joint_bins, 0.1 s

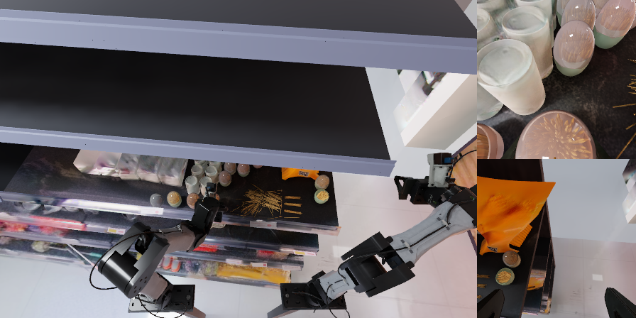R joints -64 91 95 -62 -49 -48, 273 -524 313, 83 1 -56, -1 -100 -3, 92. L joints -35 89 26 25 -19 -15, 329 92 54, 80 -14 -59, -17 -98 1, 51. Camera -99 8 981, 56 -2 -83, -1 -100 1

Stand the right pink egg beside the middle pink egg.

128 128 128 128 128 128 255 128 128 128 128 127 128 128
